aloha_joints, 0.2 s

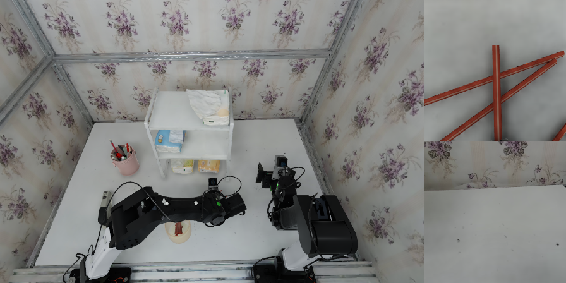R joints -1 89 13 65 0 2, 367 -313 126, 98 -3 -19, -4 -100 -4, 93. L joints -68 127 86 -37 -33 -67, 257 -73 14, 58 6 -81, 6 -100 -3, 3. Camera -128 -65 875, 64 -1 -77, -2 -100 0
[-1.182, 2.223, 1.509, -0.652, -0.583, -1.174, 0.03, -0.022, 1.558, 0.222, 1.135, 0.002, 0.040, 1.00]

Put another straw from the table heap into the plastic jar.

[-1.161, 2.174, 1.635, -0.943, -0.416, -1.176, 0.01, -0.022, 1.558, 0.222, 1.135, 0.002, 0.040, 1.00]
